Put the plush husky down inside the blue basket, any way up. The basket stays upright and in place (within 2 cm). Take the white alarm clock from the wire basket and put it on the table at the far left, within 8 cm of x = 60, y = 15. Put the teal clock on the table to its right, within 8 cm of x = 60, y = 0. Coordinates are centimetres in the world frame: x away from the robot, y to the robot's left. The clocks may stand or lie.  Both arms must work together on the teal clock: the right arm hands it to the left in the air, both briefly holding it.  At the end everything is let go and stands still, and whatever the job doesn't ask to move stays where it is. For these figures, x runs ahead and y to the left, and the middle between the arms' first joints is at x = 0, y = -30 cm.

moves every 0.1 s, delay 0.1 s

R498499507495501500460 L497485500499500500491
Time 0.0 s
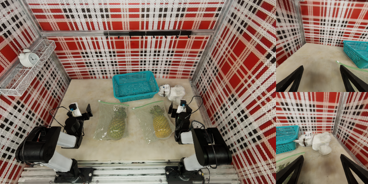C550 R569684374517518597598491484094 L403683373484511598598493517095

R495498514490502501460 L493471499498499500491
R493494520486503502460 L491456500499499500495
R495494515489503502460 L492467502
R497502512486504502460 L492480502493500500500
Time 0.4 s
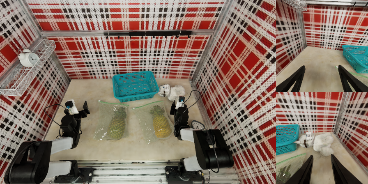C550 R567682378517523596598490485046 L402673372482508598598492518087

R497511510482504501473 L493487501489500500500
R494506515481505502490 L490471501491500500500
R496503512486504501500 L494472501495500501500
R497509510484504501500 L493474500494500501500
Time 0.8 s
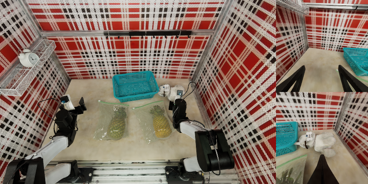C550 R565679385519536592598490484000 L399661372480510598598493520087

R497516509481505501500 L493478500492500501500
R495513514480505501500 L490466499493500501500
R496508511486504501500 L493467499497501501500
R497510509485505501500 L494467498496501501500
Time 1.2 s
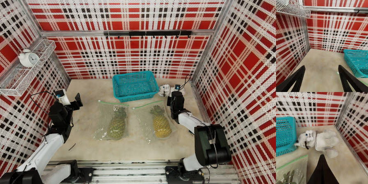C550 R564681389520548585598488483000 L396654373479515597597494522087

R497514508483505501500 L494470498494501501500
R494513514481505501500 L492461498495500501500
R496509508486504501500 L493466497
R497511506485504501500 L494468496497500501500
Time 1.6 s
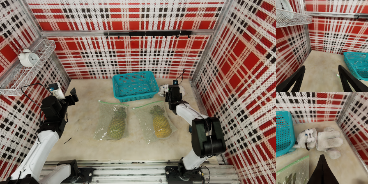C550 R562682396522560577598487482000 L394641373478517596597495523087

R497515506483505501500 L493468495495500501500
R495515513482505501500 L491457496496500501500
R496512507486504500500 L493465497
R496513504485504500500 L492472499496501501500
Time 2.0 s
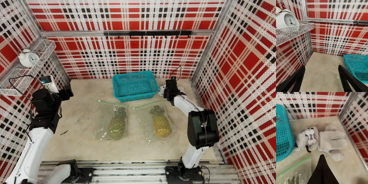C550 R560684401523570567597487481000 L391629372477518596597496524087

R496514504483505500500 L490476500494501500500
R494513512482505500500 L486465501494500501500
R495512505485504500500 L491470499497501501500
R498512494488503499500 L489471499497501501500
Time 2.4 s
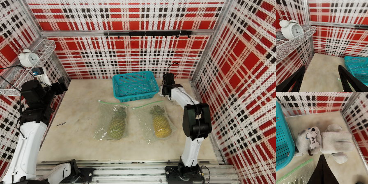C550 R559685406524577559597486480000 L388621373476521595597497525087

R501510488492502499500 L485475502495501500500
R500506492495501499500 L479467505495501501500
R500503496497501499500 L487474502497501501500
R499502497 L485477501497502501500
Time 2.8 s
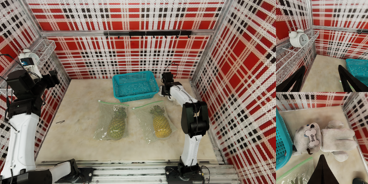C550 R558688405524582552597484480000 L381609375474523594596498527087

R499501498 L481480503496502500500
L471473506496501501500
L467481508496501501500
L466491507496502501500
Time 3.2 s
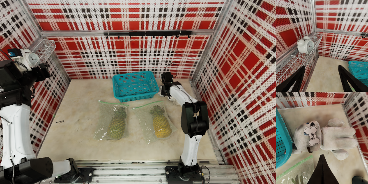C550 R558688404525583550597483480000 L372601377472525593596499529087

L466500507495503500500
L477502506496503500500
L482500506498504501500
L487497504499504501500
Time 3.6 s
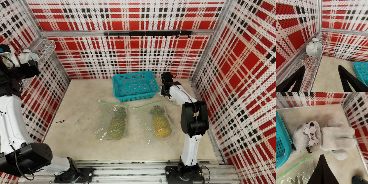C550 R558688405525583550596483479000 L361601379471530591595500531087

L484494503500503502500
L485494503
L488496502
L491496502
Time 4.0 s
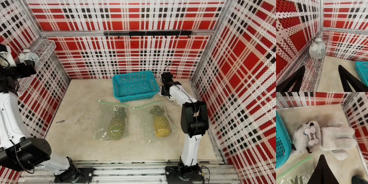C550 R558688405526583550596483479000 L355603381472531591596500529087

L492494501
L492494501
L491494501
L491494501501501502500
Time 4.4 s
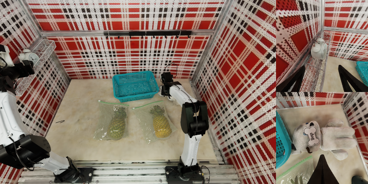C550 R558688405526583550596483479000 L352603381473532591596500529087

L494494501
L497493500
L499493499
L499493499
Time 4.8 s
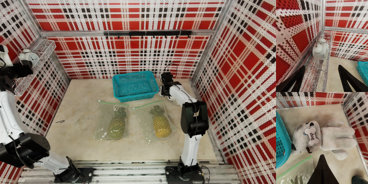C550 R558688405526583550596483479000 L351603382472532591596501529087

L499493499
L499493499
L499494499
L499498500
hold
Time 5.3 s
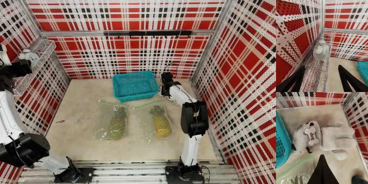C550 R558688405526583550596483479000 L351602382473530591596502528087

hold
hold
hold
hold
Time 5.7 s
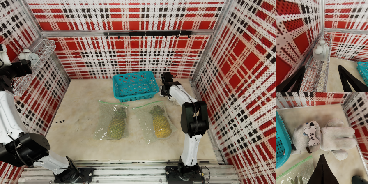C550 R558688405526583550596483479000 L351602382473531591596502528087

hold
R502507507500503500500
R504514513500506500500
R506521517500507500500
R508526516499506500500
R509523513500504500500
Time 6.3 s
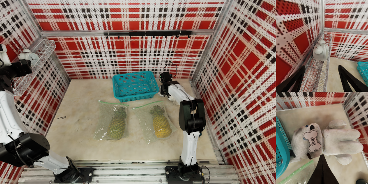C550 R558693409527583549596483477000 L351602382473531591596502528087

R508516512501503500500
R508509509502503500500
R508510506
R514510500
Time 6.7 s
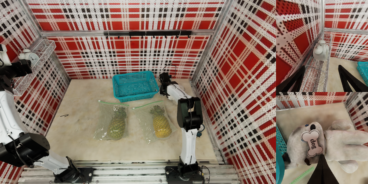C550 R558696412528582549595483475000 L351602382473531591596502528087

R520509497
R524506495
R526507492
R525506489
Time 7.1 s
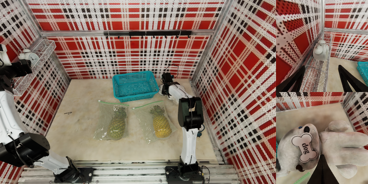C550 R562697413529582550595483472000 L351602382473531591596502528087

R526505486497499500500
R525505485496499500500
R522505485496499500500
R515505486496499501500
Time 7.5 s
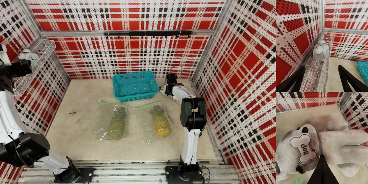C550 R569698414529581551595484472000 L351602382473531591596502528087

R510504486496499501500
R504492478495499501500
R499479470495499500500
R490470465496498501540
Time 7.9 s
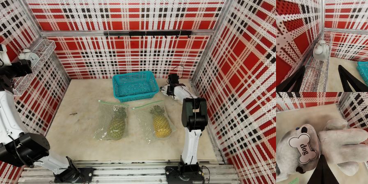C550 R572697412529581551595484472000 L351602382473531591596502528087

R481463467498497501540
R478471476499497502540
R477485482498497502540
R483497486496498502540
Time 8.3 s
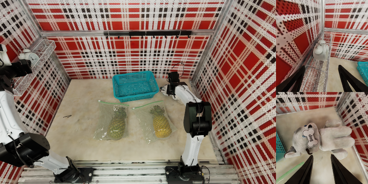C550 R568687406527581552595484475046 L351602382473531591596502528087

R489499488496500501529
R491497490497500501513
R491495493499500502505
R491493494
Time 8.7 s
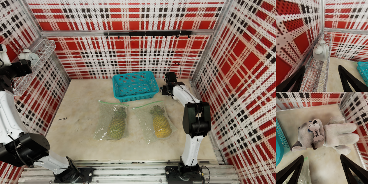C550 R563688404525583550596484477093 L351602382473531591596502528087

R491492495500499501500
R493492495
R495492496
R498492496
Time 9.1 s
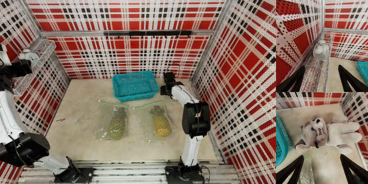C550 R561688404524583550596485478094 L351602382473531591596502528087

R499492496
R499492496
R499493496
R499493496
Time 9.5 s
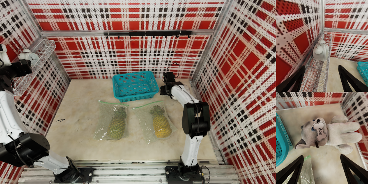C550 R560688404524583549596485479094 L351602382473531591596502528087

R499492497
R499493498
R500495499
hold
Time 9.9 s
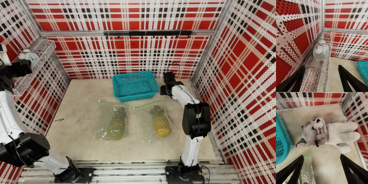C550 R560686403524583550596485478094 L351602382473531591596502528087

hold
R500502500
R500502500
R500502500
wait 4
R500502500
R495504510501497505500 L497501511500499500500
R490507519501494510500 L493503522
R490515526502494510500 L491505532500499500500
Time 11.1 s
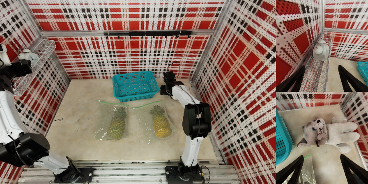C550 R560685403524583550597486479094 L350602382473531591596502528087

R492524531501494508500 L490507538
R499535528499496505500 L493507538
R502536525499497503500 L494503534
R502526520 L497498525
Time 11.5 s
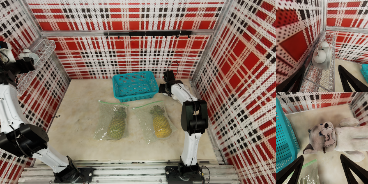C550 R557690410514584552598495483094 L346607393472533590596502529087

R502519518 L498496522
R502514518502498500500 L499495520
R503514517 L500495519
R504515514 L501498514
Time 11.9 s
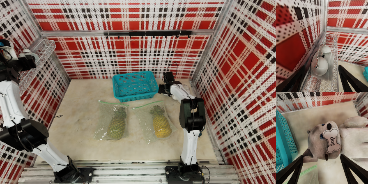C550 R557695414513584552598495483094 L344607398471532590596502530087

R504515511 L503498510
R506514510500501498500 L503496507
R509512509499502495500 L504496507
R510512508499503494500 L504496507
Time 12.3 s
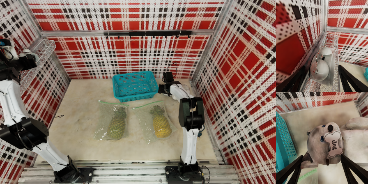C550 R557697415513584552598495483094 L344608399471532590595502530087

R512512506498505492500 L504496507
R514514504497506491500 L503496506
R514514502497506491500 L501498504
R511514500497504493500 L500500502
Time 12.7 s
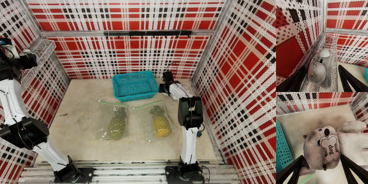C550 R560697418520583552597490479094 L345606401472531591596502529087

R508514499497503495500
R506513499497502497500
R505513499497502497500
R505513499497502497500
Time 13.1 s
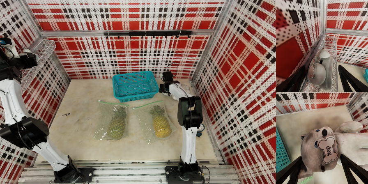C550 R561697418523582552597487478094 L344606401472530591596502529087

R505513499497502497500
R505512499497502498500
R504509499498501498500
R503508498
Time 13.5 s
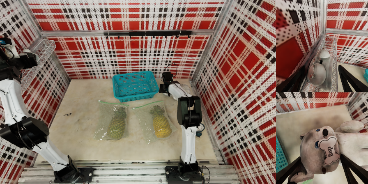C550 R562699418525582551596485477094 L344606401472530591596502529087

R501507497
R501507497
R501506497
R500506497
R500505497
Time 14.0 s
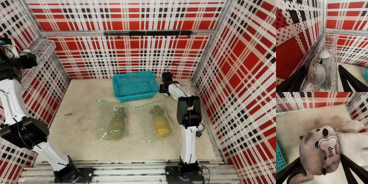C550 R562699418526582551596484476094 L344606401472530591596502529087

R499504497
R500501499
R499496501
R499496501
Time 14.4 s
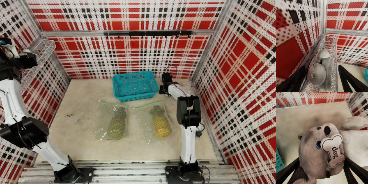C550 R562702417526583549596483477094 L344606401472530591596502529087

R499496501
R499496501
R499496501
R499496501
R500496501
R500496501
R499496501501500501460 L500501500499499500460
R499496501501499501460 L500501500499499500460
R499496501501500501460 L500501500499499500460
R499496501501500501460 L500501500500500499460
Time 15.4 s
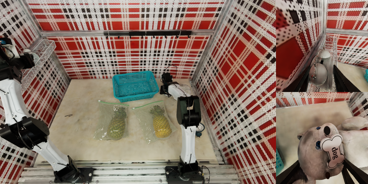C550 R562702417526583549596483477082 L344606401471530591595502530059

R498496501501499501460 L500501500500500499460
R499496501 L500501500500500499460
R498474499 L500483496502500501490
R498451496 L500466492505500502490
